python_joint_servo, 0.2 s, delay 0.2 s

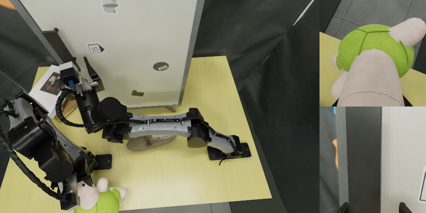R joints 86 136 137 43 62 -40, 189 224 472, 90 28 33, 30 -95 0, 57. L joints -136 36 60 -81 12 18, -121 263 229, -53 -21 -82, -37 93 0, 54. Camera -160 9 854, 45 -3 -89, -8 -100 -1
right.servo_j([1.503, 2.372, 2.384, 0.747, 1.074, -0.700])
right.gripper.move(0.057)
left.servo_j([-2.381, 0.626, 1.045, -1.416, 0.209, 0.316])
left.gripper.move(0.054)

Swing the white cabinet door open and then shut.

right.servo_j([1.505, 2.372, 2.387, 0.719, 1.050, -0.678])
right.gripper.move(0.058)
left.gripper.move(0.013)
